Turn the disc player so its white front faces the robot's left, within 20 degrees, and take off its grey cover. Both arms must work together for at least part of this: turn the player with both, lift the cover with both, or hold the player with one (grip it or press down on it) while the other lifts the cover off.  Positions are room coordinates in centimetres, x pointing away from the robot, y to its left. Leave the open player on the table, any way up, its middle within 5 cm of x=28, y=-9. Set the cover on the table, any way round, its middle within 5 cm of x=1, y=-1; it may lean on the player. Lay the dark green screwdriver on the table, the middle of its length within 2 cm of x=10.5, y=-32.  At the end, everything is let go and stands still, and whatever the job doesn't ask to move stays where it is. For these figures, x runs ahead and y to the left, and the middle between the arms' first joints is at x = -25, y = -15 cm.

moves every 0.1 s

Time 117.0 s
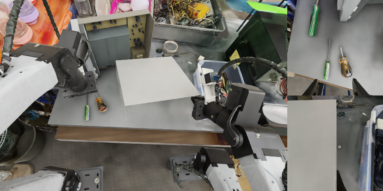C563 R552617307478567571597510521001 L453619310492596525596500529057

R502501500
hold
hold
hold
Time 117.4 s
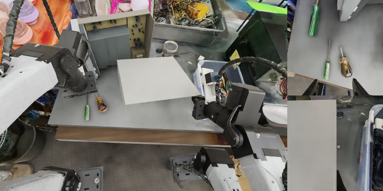C563 R553617307479567571598510520001 L453619310492596525596500529057

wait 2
R501501500 L502502499500499499500
R503501500 L503505499500498499500
R507501501 L506511498500495499500
R509500502 L509515499500493499500
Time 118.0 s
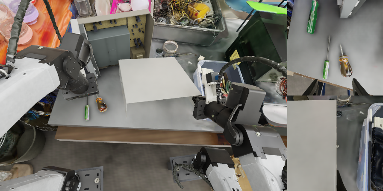C563 R554617307480568570598510518001 L453621309492597524595500530057

R509499502501499500499 L513521499500489499495
R506498502501497501499 L515525500501486500495
R500498501501495501499 L515527500502484500492
R496498500501494502499 L514527502502483499495
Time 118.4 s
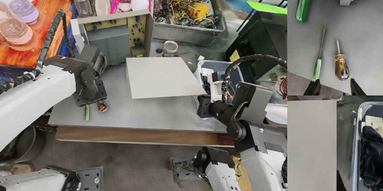C563 R559617308484569571599509513001 L459630306489597520592502539050

R493498499502494501499 L509524505503486499500
R492499499502494502499 L505522508504489499500
R493499499501495502499 L501514508504493499500
R493500499501495502499 L500512509504496499500
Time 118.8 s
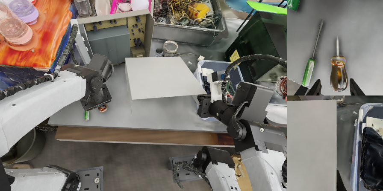C563 R558617308482568571598509515001 L461637307488597519588501547049

R494500499501495502499 L499510509504497500500
R495500499501497501499 L499512507502498500500
R497501499 L498509506
R498502499 L498508506
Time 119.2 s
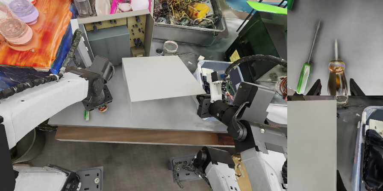C563 R557616308480567571598510518001 L461640307488597520588501548049

R500503499 L498507505
R500504498 L498509504
R500504498 L497510504
R499504498 L497509505
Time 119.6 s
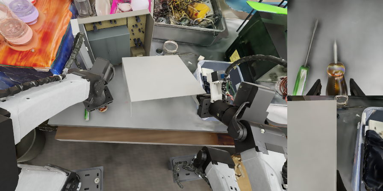C563 R557616308480567572598510518001 L461643308488597520588501548049

R500504498 L498506504502499500472
R500504498 L498503504502499500472
R500504498 L497502503501499500485
R500504498 L497502503501499500487
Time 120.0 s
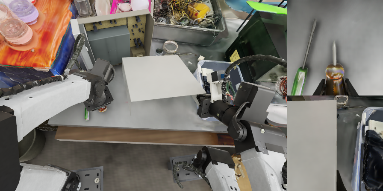C563 R557616308480567572598510518001 L461643308488597521588500548034

R500504498 L498502503501499500487
R500504498 L498502503501499500487
R500503499 L498502503
R500502499 L498501503
L498501502
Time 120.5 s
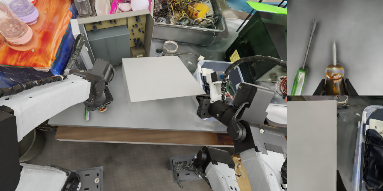C563 R557617308480567571598510518001 L461643309488597521588500548034

L498502502
L498502502
L498502501
L498502501
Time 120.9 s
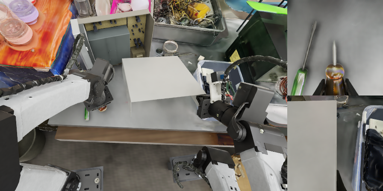C563 R557617308480567571598510518001 L461643309488597522587500548034

L498502501
L499502500
hold
L499502499
L499502499
L501499500500503501490
L503496501500505501490
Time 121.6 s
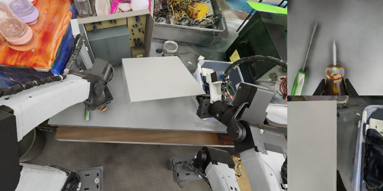C563 R557617308480567571598510518001 L461643309488597522588499548034

L506495503500513500490
L509495505500520500490
L512495506500525500490
L514495506499526499490
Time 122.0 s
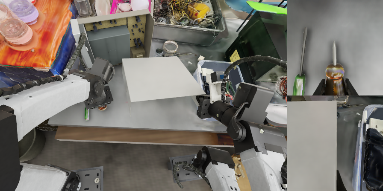C563 R557617308479567571598511518001 L462643310490597524594501534034

L513495505499522499490
L514496505500521498490
L515496506500522497490
L514497506500518497490
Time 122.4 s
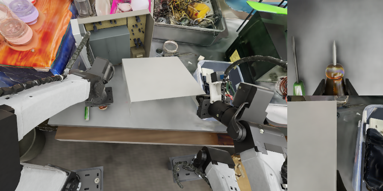C563 R557617308480567571598511518001 L463643311493597524598502518034

L513498505500514497490
L511500504500511497490
L510500503499508497490
L509500503499506496490
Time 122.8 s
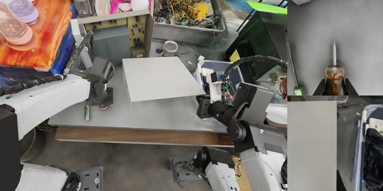C563 R557617308480567571598510518001 L464643312495597525600503508034

L509500502499504496490
L509500502499503496490
L509500501499503497490
L509500501499502497490
L509500502499502497490
L509500502499502497490
L509496501499502497490
L509493501499502497490
L509493501499503497490
L509493501499503496490
L508494501499502496490
L506496501499502497490
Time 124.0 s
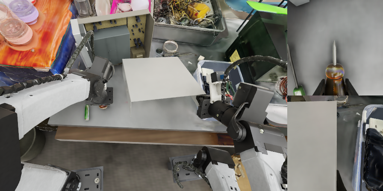C563 R557617308480567571598510518001 L464643312496597525600503507034

L507496501499502497516
L507496501499502497516
L507496501500502497513
L507494502500502497500
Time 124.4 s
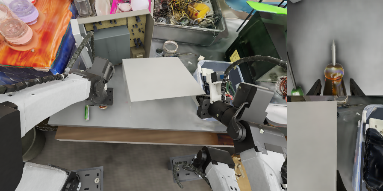C563 R557617308480567571598510518001 L464644312496597524600502506049

L507493502501502497500
L506493502501502497500
L504493502
L503493502
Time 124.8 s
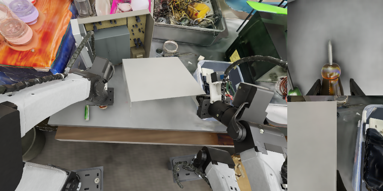C563 R557617308480567571598510518001 L465644312499597523600500505049

L502494502
L501495502
L500496501
L500497501
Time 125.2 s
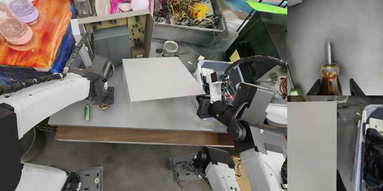C563 R557617308480567571598510518001 L466643312500597524600499505049

hold
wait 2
L500497500
L500493499
L499484498
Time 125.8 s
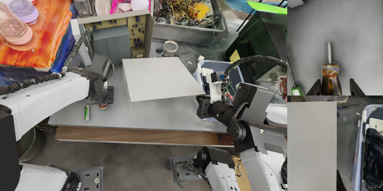C563 R557617308480567571598510518001 L466642312500597524600499505049

L499475497
L495468495
L491465492
L476476488498498501500
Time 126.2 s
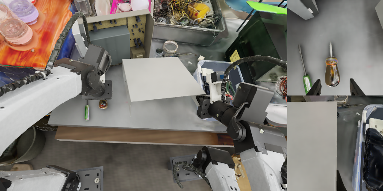C563 R557617308480567571598510518001 L465630313501596528600498505049

L463488485497496501500
L464499485496497502500
L463506484496498502493
L463511483496499501493
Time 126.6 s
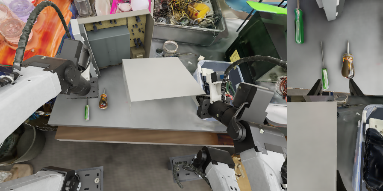C563 R557617308480567571598510518001 L455625311498596529600499510047

L460511484497498501500
L459510492498498500500
L460510499499499500500
L473510501
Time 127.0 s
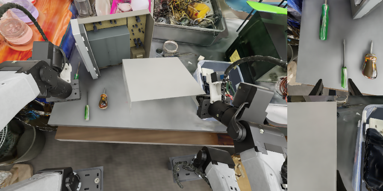C563 R557617308480567571598510518001 L438626309495596528599500517043

L480512512499503500500
L484515524498506499500
L486515537498507499500
L487511542500506499500
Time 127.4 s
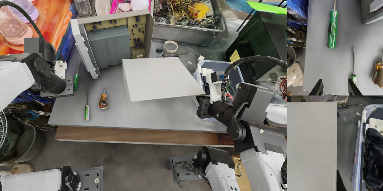C563 R557617308480567571598510518001 L433629313496597525599500514043

L493509539501506500500
L497507526501504499500
L497508520500503499500
L497509518
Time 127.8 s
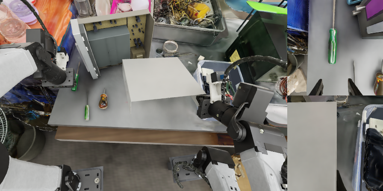C563 R557617308480567571598510518001 L431629324498596527600500509043

L497510519
L497511516498502499500
L498511512
L498510511
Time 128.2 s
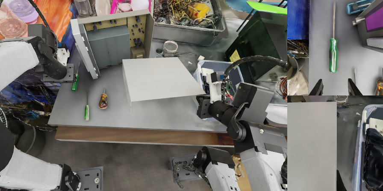C563 R557617308480567571598510518001 L430630329498596527600500507043

L498510509
L498511509
L498511508
L499511505
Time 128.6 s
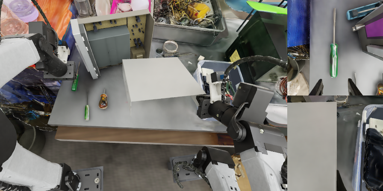C563 R557617308480567571598510518001 L430630332498596528600500507043

L499511502
L499511500
L499511500
L500511500
L499511500
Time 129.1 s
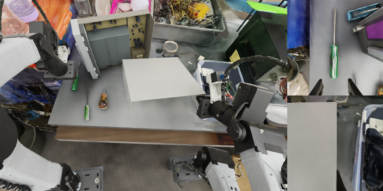C563 R557617308480567571598510518001 L430631332498596528600500507043

L500509499
L499505500
hold
hold
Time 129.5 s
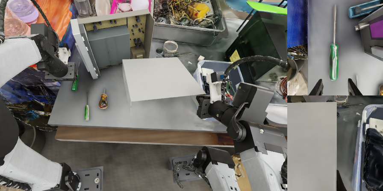C563 R557617308480567571598510518001 L429633332499597525600499507043

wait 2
L500508502500502500500
L499515504
L498520505500503500500
L498521503
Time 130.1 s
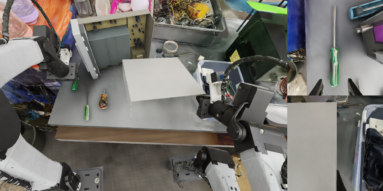C563 R557617308480567571598510518001 L429635333500597526600499505043

L499519501
L500514499
L501512499
L500512498500501500500
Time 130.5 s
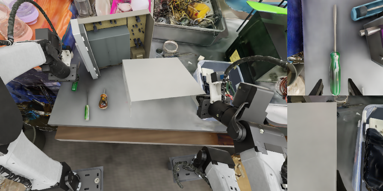C563 R557617308480567571598510518001 L428639335500596527600499504043

L500514497
L500516496
L500516497499501500500
L501513497
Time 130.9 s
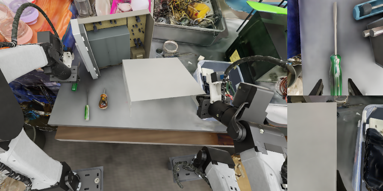C563 R557617308480567571598510518001 L428642335500596527600499503043

L501509496499501500467
L501507495499501500467
L501506495498501500482
L501507494498500500495
